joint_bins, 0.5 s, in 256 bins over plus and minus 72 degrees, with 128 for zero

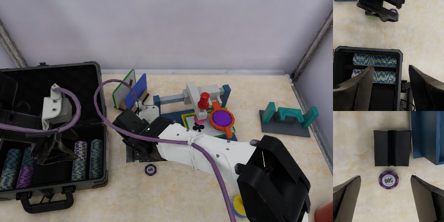R joints 51 124 98 -40 24 43, 341 45 60, 52 4 -86, 6 -100 -1, 73. L joints 5 84 78 -73 52 77, 286 218 218, 17 -78 -60, -98 -21 1, 52. Camera 8 5 719, 61 -2 -79, -1 -100 2

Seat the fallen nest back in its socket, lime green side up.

125 131 128 132 127 126 216 128 128 128 127 128 129 150
